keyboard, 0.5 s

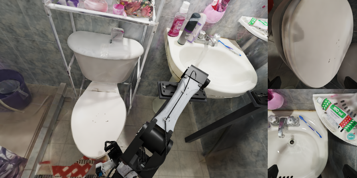R 696 135 595, 0 88 47, 100 0 -1, 95. L 3 803 139, -46 69 56, -45 -73 52, 92. Camera 449, 14 81 56, 99 -17 0

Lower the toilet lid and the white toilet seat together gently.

L> d4 r27 s11 z3
